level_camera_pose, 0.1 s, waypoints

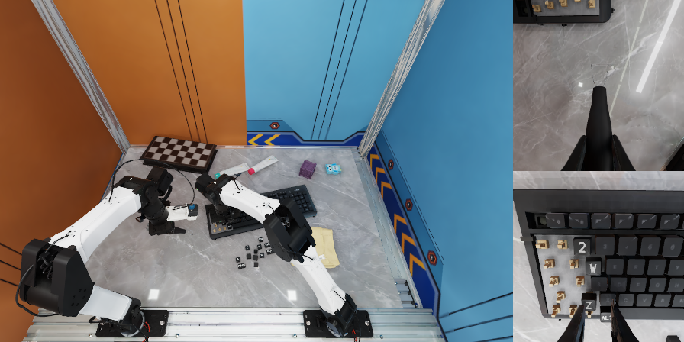R -111 839 452, -3 99 12, 97 -1 26, 26. L -282 759 378, 9 100 4, 23 2 -97, 23. Camera 885, 0 77 64, 100 0 0
R472710363497599512597499526026 L430690345509600504523502403023

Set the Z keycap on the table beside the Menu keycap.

R470708364497599515597500524025 L430690344509600503524501403000
